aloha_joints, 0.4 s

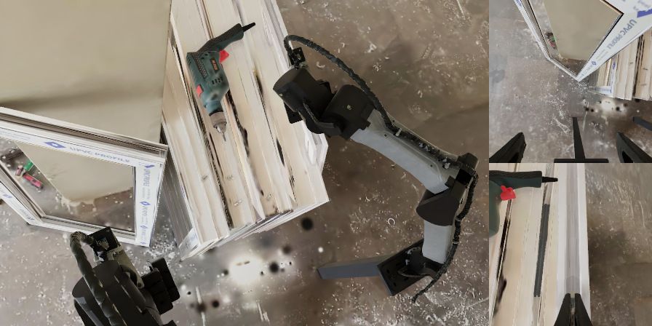R joints 30 127 123 -65 37 25, 486 -148 795, 55 -38 -74, -16 -92 36, 6. L joints 12 77 99 -85 5 11, 271 352 924, 47 0 -88, 0 -100 0, 88. Camera 242 326 1622, 16 -31 -94, -44 -87 22
[0.215, 1.342, 1.728, -1.480, 0.094, 0.190, 0.94, 0.522, 2.212, 2.147, -1.133, 0.654, 0.435, 0.06]

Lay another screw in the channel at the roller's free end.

[0.215, 1.342, 1.728, -1.480, 0.094, 0.190, 0.94, 0.522, 2.193, 2.110, -1.119, 0.648, 0.423, 0.23]
